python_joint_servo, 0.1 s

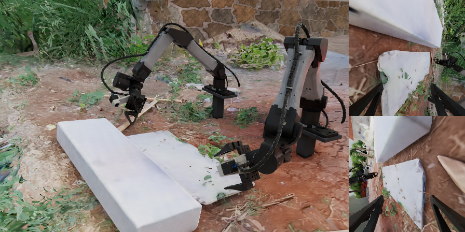R joints -1 141 92 -17 -51 10, 506 -177 109, 27 77 -58, 14 -63 -77, 93. L joints 30 134 77 -23 57 8, 429 376 104, 49 -69 -53, 2 -60 80, 93. Camera 905 1028 550, -41 -85 -33, -90 44 0
right.servo_j([-0.020, 2.456, 1.604, -0.304, -0.888, 0.170])
right.gripper.move(0.093)
left.servo_j([0.518, 2.346, 1.337, -0.398, 0.999, 0.146])
left.gripper.move(0.093)

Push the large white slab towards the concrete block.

right.servo_j([-0.020, 2.453, 1.603, -0.298, -0.890, 0.172])
left.servo_j([0.515, 2.356, 1.338, -0.409, 0.990, 0.145])
